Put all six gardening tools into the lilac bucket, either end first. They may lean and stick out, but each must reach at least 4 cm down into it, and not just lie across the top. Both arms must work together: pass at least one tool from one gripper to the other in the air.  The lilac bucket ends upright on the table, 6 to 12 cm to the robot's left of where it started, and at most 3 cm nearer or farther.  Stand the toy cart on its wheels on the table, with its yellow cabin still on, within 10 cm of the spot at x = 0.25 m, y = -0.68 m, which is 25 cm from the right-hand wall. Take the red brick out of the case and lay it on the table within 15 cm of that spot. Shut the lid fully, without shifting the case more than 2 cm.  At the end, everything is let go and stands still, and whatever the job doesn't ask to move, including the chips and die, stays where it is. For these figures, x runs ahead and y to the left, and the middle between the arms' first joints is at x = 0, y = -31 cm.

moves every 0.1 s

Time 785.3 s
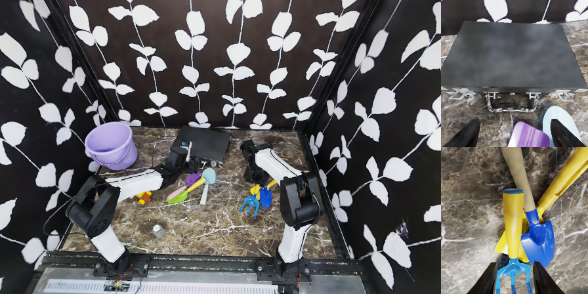C550 R544703363519598503587485454037 L464691393526559577596492473078

R496528484494498520489 L499462498508509461494
R491526488496497520494 L503453499510512456494
R488521496501497515500 L507447497512517454493
R487520500503497511500 L509443495513522454500
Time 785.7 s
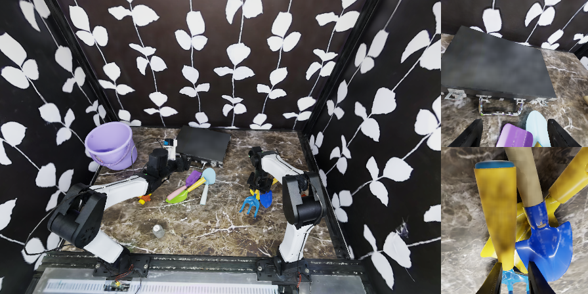C550 R544711359505600497588494453029 L459683392549541577585458468071

R490516501503497507500 L509438491514527456494
R493513499501497505500 L508433487515532459500
R494508500501498504500 L507428482517538464494
R495507498500498503500 L505428477517543470500
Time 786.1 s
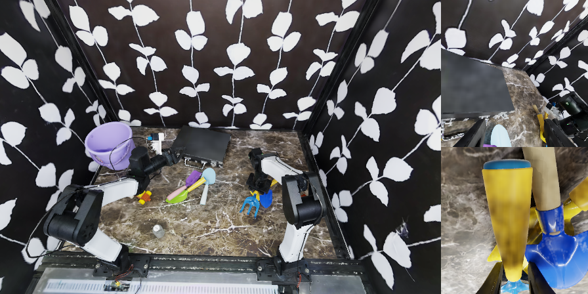C550 R543714360502600499589498454029 L458668391572511568557434451064

R496507496499498503500 L504435474515546480495
R496507495499498503500 L502436473515547488500
R497507494498498502493 L502447473515540494500
R497507494498498502493 L502465475512532499500
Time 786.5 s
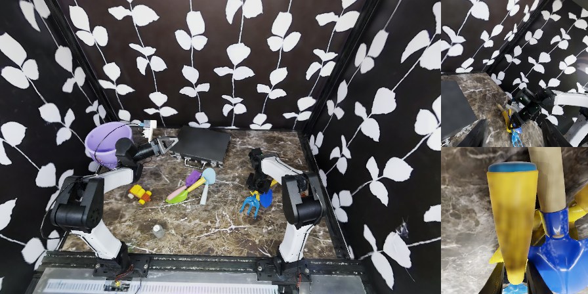C550 R543714360501600500589499454024 L457647387593486533517435426060

R497505495499499502475 L502487480506521502500
R498503497499499502478 L501497488503513502500
R498501498500499501483 L499501495502507502500
R499500499500500500483 L498502500502504502500
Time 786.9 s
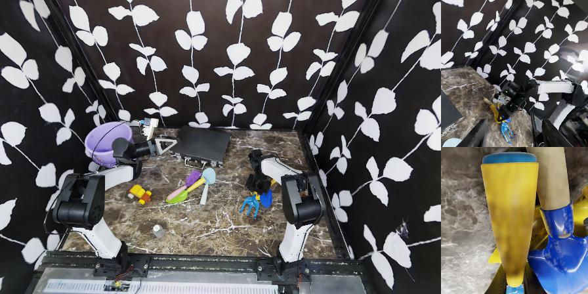C550 R542715359500600499590500455018 L458644382597486520506436423060

R500500499500500500483 L497503503502502501500
R500495499 L497503505
R500491499 L498504505
R500478499 L499503503
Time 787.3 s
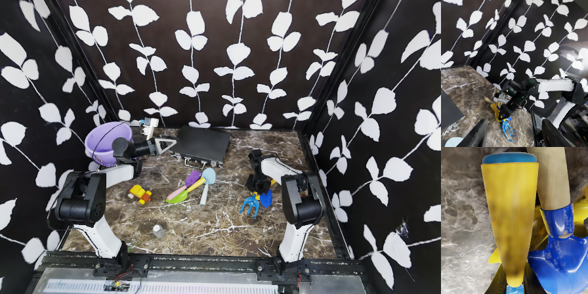C550 R542715359500600499590499455018 L457645382597486518506437422060

R500464499
R494447501502497503490
R489434505505495505490
R476432507509487511490
